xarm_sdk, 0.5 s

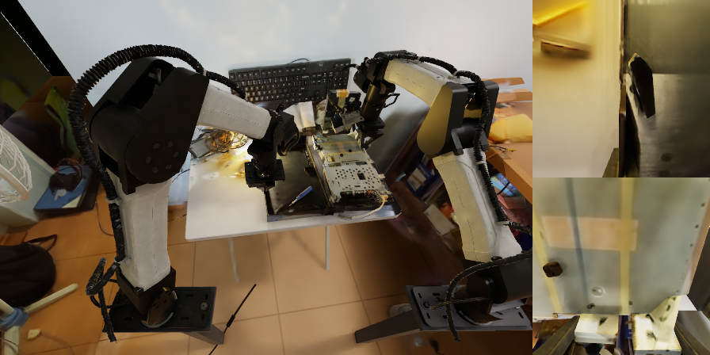R 494 -224 55, 0 -1 -100, 100 8 0, 69. L 307 102 24, 12 3 -99, 12 -99 -1, 3. Camera -90 91 529, 65 1 -76, 0 -100 -1
right.set_servo_cartesian([493.5, -224.1, 54.7, 179.8, 0.4, 94.7])
right.set_gripper_position(620)
left.set_servo_cartesian([307.3, 101.5, 24.5, -179.3, -6.8, 6.9])
left.set_gripper_position(25)

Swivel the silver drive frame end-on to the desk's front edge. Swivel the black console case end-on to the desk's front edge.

right.set_servo_cartesian([488.0, -225.2, 57.1, 180.7, 0.3, 94.5])
right.set_gripper_position(728)
left.set_servo_cartesian([308.1, 103.1, 24.7, -179.0, -7.1, 6.8])
left.set_gripper_position(299)
